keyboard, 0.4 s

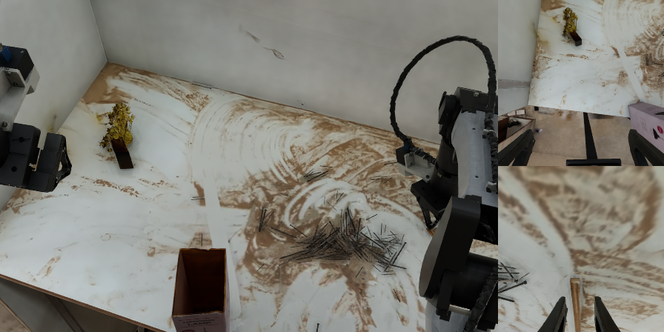R 323 789 454, 6 99 -14, 89 1 46, 28. L -266 511 374, 10 89 46, 98 0 -20, 93. Camera 823, 0 81 58, 100 0 0

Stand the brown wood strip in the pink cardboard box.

-
